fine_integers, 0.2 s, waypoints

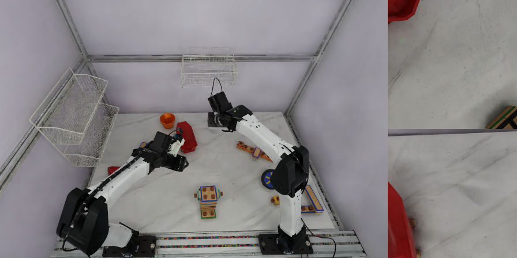R 479 -52 226, 65 10 -75, 4 -99 -9, 29. L 300 108 142, 35 -48 -80, -45 -84 30, 55. Camera -127 62 878, 65 -1 -76, -2 -100 0
47899,-5193,22585,-28464,-145,-10645,2943,30034,10822,14221,25887,-5326,6474,5523

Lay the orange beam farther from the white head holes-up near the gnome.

47915,-4918,23076,-28290,-479,-10711,2988,32095,12569,12891,27772,-2392,6105,5558
